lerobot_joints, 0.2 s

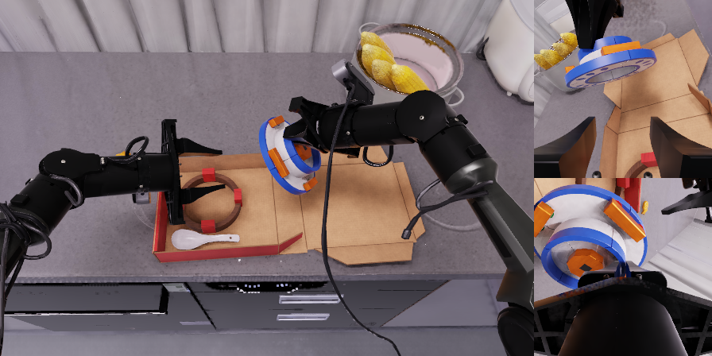R joints 16 93 -84 45 53 10, 374 -58 224, 39 69 -61, 0 66 75, 7. L joints -8 87 -61 -72 56 -50, 326 74 193, 30 -86 -42, -87 -7 -49, 50. Camera -8 -2 711, 52 -2 -85, -3 -100 0
{"right_j1.pos": 16.4, "right_j2.pos": 92.6, "right_j3.pos": -84.2, "right_j4.pos": 45.1, "right_j5.pos": 53.1, "right_j6.pos": 10.0, "right_grip.pos": 8, "left_j1.pos": -8.0, "left_j2.pos": 87.0, "left_j3.pos": -61.3, "left_j4.pos": -72.2, "left_j5.pos": 56.3, "left_j6.pos": -50.1, "left_grip.pos": 58}

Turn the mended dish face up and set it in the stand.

{"right_j1.pos": 14.5, "right_j2.pos": 91.2, "right_j3.pos": -76.8, "right_j4.pos": 63.4, "right_j5.pos": 52.5, "right_j6.pos": 20.9, "right_grip.pos": 0, "left_j1.pos": -8.0, "left_j2.pos": 87.2, "left_j3.pos": -61.1, "left_j4.pos": -72.1, "left_j5.pos": 56.2, "left_j6.pos": -49.7, "left_grip.pos": 59}
